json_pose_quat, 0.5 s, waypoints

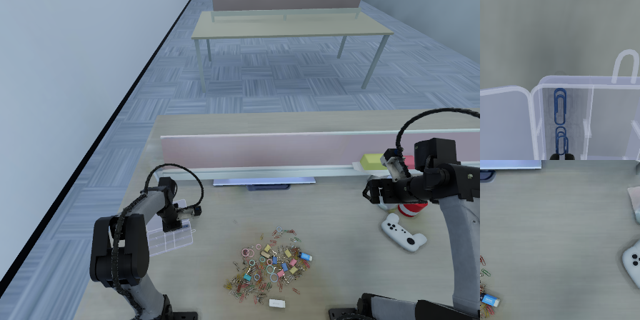R 272 -352 308, 48 0 -88, 0 -100 0, 93. L 319 326 33, 5 -1 -100, -96 -28 -5, 5. Camera -70 63 839, 68 0 -73, -2 -100 -2
{"right": {"position": [0.272, -0.352, 0.308], "rotation": [0.002, -0.969, 0.000, -0.247], "gripper": 0.093}, "left": {"position": [0.319, 0.326, 0.033], "rotation": [0.011, -0.801, 0.598, -0.025], "gripper": 0.005}}

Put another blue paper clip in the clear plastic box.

{"left": {"position": [0.319, 0.333, 0.028], "rotation": [0.016, -0.801, 0.599, -0.018], "gripper": 0.000}}
